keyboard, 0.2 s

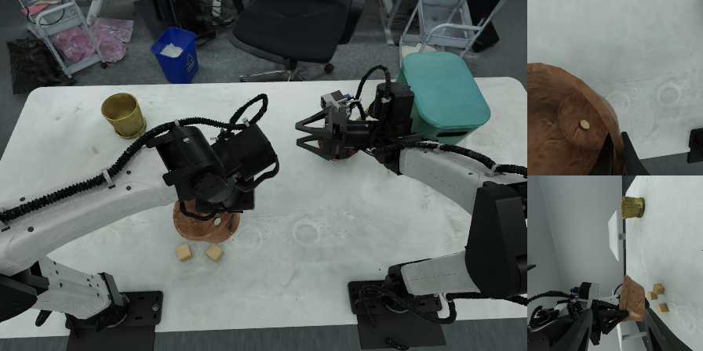R 84 523 374, -98 15 10, 14 99 -4, 53. L -55 557 235, 11 97 22, 99 -11 0, 8. Camera 728, 1 89 47, 100 -1 0

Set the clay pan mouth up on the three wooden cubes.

R> s1 x1 L> f15 s14 j7 x8
